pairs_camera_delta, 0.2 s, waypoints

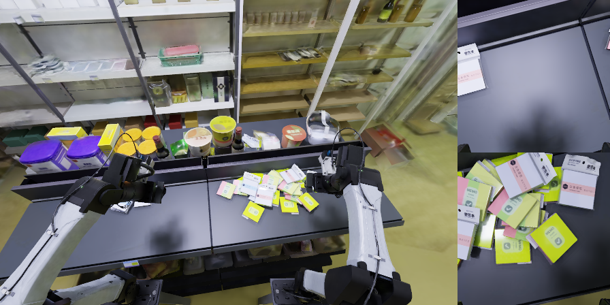R 340 124 695, 2 24 97, 100 6 -4, 92. L -274 133 654, 10 17 98, 99 7 -11, 92. Camera 854, -1 -65 -76

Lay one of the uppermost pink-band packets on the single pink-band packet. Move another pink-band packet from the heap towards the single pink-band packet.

R: position x=+10 y=+3 z=+24 rotation rx=+0.3 ry=-0.4 rz=+1.6 | L: position x=+33 y=+6 z=+10 rotation rx=+1.7 ry=-0.7 rz=-2.1
